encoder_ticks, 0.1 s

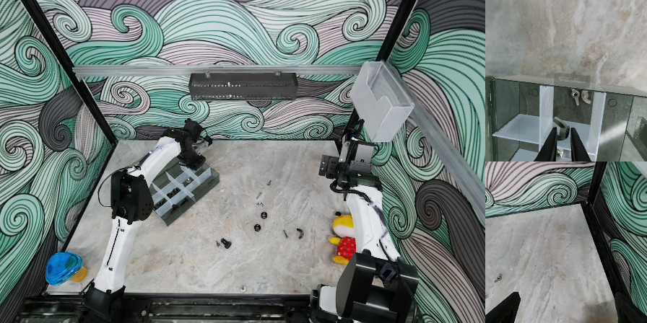R joints -14 78 66 -27 -3 -2, 400 -400 245, 76 -15 -64, -20 -98 0, 92. L joints -19 146 138 -65 -3 18, 530 125 80, 30 -6 -95, -59 -80 -13, 13. Camera -109 -85 866, 64 1 -76, 1 -100 -1
1885,2939,2797,1744,2019,2027,92,1827,3704,3612,1308,2009,2250,13

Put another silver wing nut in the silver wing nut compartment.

1885,2939,2797,1744,2019,2027,92,1829,3719,3653,1299,2024,2260,0
